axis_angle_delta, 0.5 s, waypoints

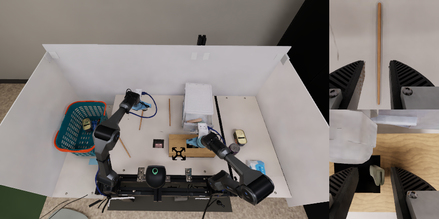R 213 -199 235, 36 6 -93, 1 -100 -6, 45. L 444 161 245, 34 -3 -94, -6 -100 1, 32. Camera -193 -8 1178, 56 1 -83, 1 -100 0

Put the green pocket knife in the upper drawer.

right position: 0.2 0.1 -0.2; rotation: 0.76 -0.52 -0.38 0.9; gripper: 0.0
left position: 0.0 0.0 0.0; rotation: -0.89 0.35 0.28 0.1; gripper: 3.0
